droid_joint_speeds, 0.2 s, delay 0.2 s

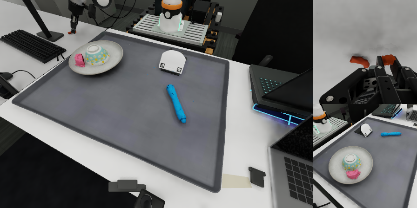R joints -58 30 -1 -133 -18 196 12, 362 -514 20, 33 -40 -85, 79 61 2, 19. Camera 900 303 421, -51 -22 -83, -42 91 2

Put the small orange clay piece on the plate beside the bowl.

[-0.72, -0.16, 0.72, -0.23, -0.49, -0.05, -0.04, 1.00]
